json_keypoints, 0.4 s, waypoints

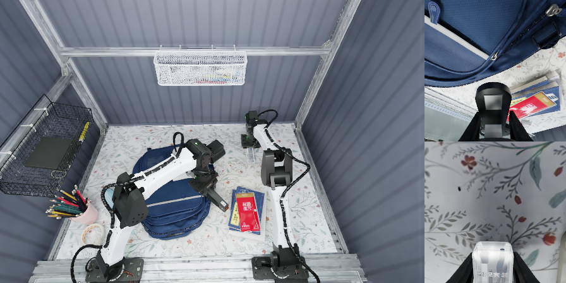R 563 -260 24, 28 -1 -96, 1 -100 1, 39. L 252 -40 135, -16 -14 -98, 71 -70 -1, 32. Camera -114 -67 903, 63 0 -78, -1 -100 -1
{"right": {"points": [528.6, -259.5, 139.3, 562.5, -230.7, 24.0, 562.9, -289.6, 24.5]}, "left": {"points": [270.2, -23.5, 251.9, 269.9, -58.5, 134.3, 233.2, -22.3, 134.9]}}

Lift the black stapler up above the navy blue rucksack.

{"right": {"points": [528.5, -259.8, 134.9, 561.0, -250.6, 19.3, 561.1, -270.6, 19.5]}, "left": {"points": [270.3, -23.7, 251.9, 258.8, -47.6, 134.4, 244.5, -33.5, 134.7]}}
